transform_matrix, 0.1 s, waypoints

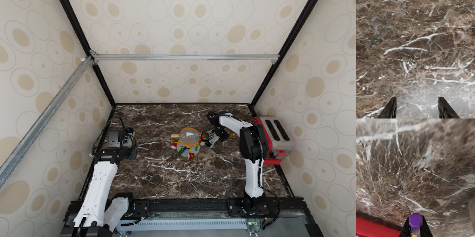R 381 -241 42, -2 -34 -94, 85 49 -19, 12. L 244 295 174, 53 -7 -85, -14 -99 0, 50. Camera -120 66 885, 63 -2 -77, -2 -100 1
right matrix: -0.522 0.853 -0.016 0.381 0.805 0.486 -0.340 -0.241 -0.282 -0.190 -0.940 0.042; gripper: 0.012
left matrix: 0.839 -0.138 0.526 0.244 -0.117 -0.990 -0.073 0.295 0.531 0.000 -0.847 0.174; gripper: 0.050

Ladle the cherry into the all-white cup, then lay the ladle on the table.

right matrix: -0.540 0.842 -0.024 0.376 0.779 0.488 -0.394 -0.250 -0.320 -0.231 -0.919 0.033; gripper: 0.005
left matrix: 0.837 -0.151 0.525 0.243 -0.128 -0.988 -0.081 0.295 0.532 0.001 -0.847 0.174
